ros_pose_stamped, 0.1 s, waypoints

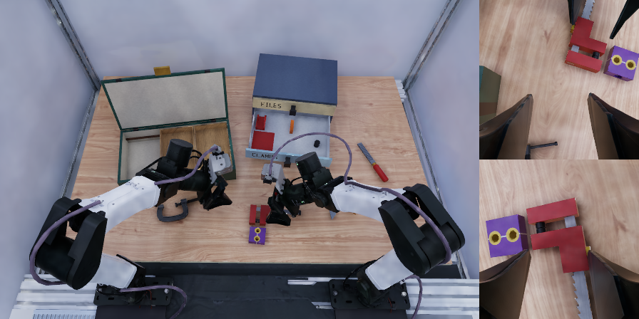R 221 -60 42, 6 78 -62, 95 -24 -21, 60. L 249 68 102, 16 -85 -50, -97 -24 10, 56. Camera -176 13 974, 52 2 -85, 1 -100 -1
right_pose: {position: {x: 0.2209, y: -0.0602, z: 0.0418}, orientation: {x: -0.739, y: -0.515, z: -0.276, w: 0.336}}
right_gripper: {position: 0.0600}
left_pose: {position: {x: 0.2494, y: 0.0679, z: 0.1019}, orientation: {x: 0.697, y: -0.515, z: 0.364, w: 0.340}}
left_gripper: {position: 0.0562}

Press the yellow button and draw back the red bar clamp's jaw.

right_pose: {position: {x: 0.2328, y: -0.0534, z: 0.0616}, orientation: {x: -0.793, y: -0.456, z: -0.274, w: 0.297}}
right_gripper: {position: 0.0634}
left_pose: {position: {x: 0.2597, y: 0.0895, z: 0.1118}, orientation: {x: 0.758, y: -0.458, z: 0.347, w: 0.308}}
left_gripper: {position: 0.0496}
